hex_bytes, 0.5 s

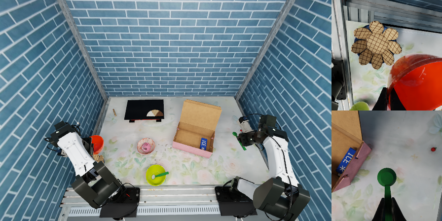R 428 709 389, -13 88 45, 96 1 27, 11. L -381 703 295, -2 99 14, -18 -14 97, 6. Camera 889, 1 77 64, 100 -1 0

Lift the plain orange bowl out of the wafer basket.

800800800800800800FFF7C49E09967FF796A78FFF
